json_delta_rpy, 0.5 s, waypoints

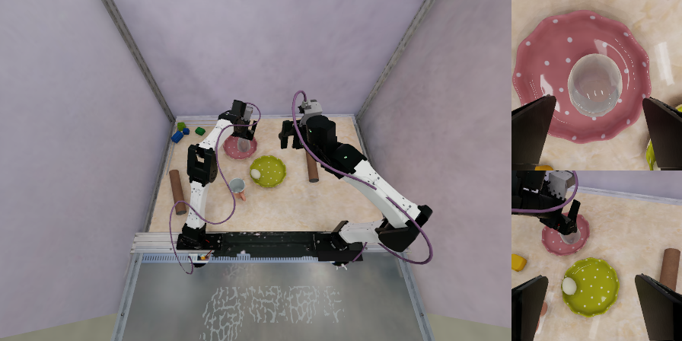R 318 -87 382, 89 32 -32, 30 -95 -12, 86. L 531 120 105, 52 -19 -83, -34 -94 1, 86. Camera -167 25 965, 49 3 -87, 1 -100 -3

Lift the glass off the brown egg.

{"right": {"position": {"x": 0.0, "y": 0.0, "z": 0.1}}, "left": {"position": {"x": 1.9, "y": 4.8, "z": -30.1}, "rotation": {"roll": -0.1, "pitch": -0.3, "yaw": 0.4}}}
